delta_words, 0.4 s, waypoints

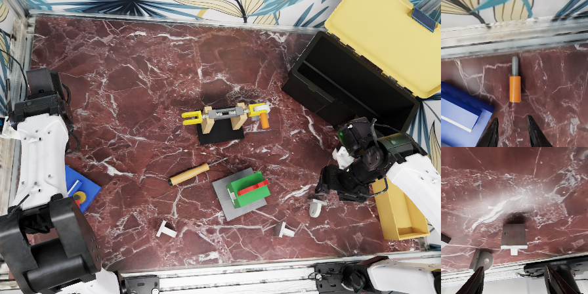R 423 760 81, -6 96 -26, 97 0 -23, 64. L -274 789 195, -36 93 1, 4 1 100, 31. Camera 857, 17 96 24, 98 -17 0

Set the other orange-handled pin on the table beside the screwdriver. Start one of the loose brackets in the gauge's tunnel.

R left 4 down 49 near 14 cw 2 open 1 L left 17 down 48 away 3 cw 1 open 1
